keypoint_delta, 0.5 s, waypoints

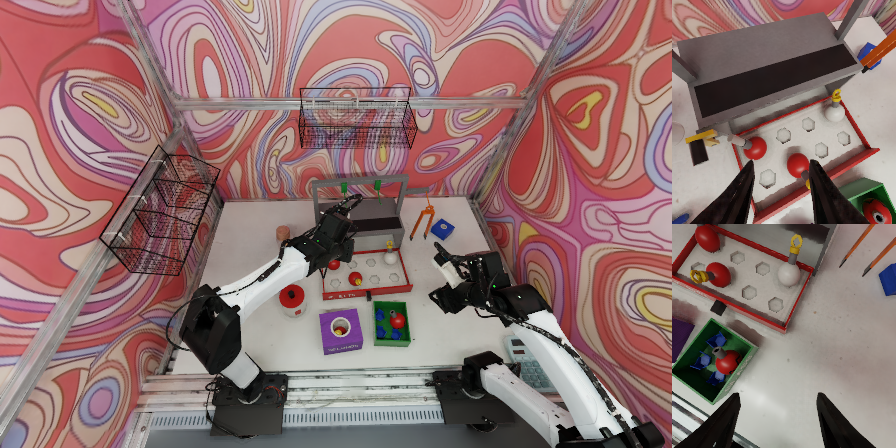R 293 716 353, -28 83 49, 86 -1 51, 64. L 19 689 493, 30 71 63, 94 -11 -33, 48. Camera 891, 0 77 64, 100 1 0

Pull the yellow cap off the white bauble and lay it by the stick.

R500500500496500498504500502 L650598523477463550488471523
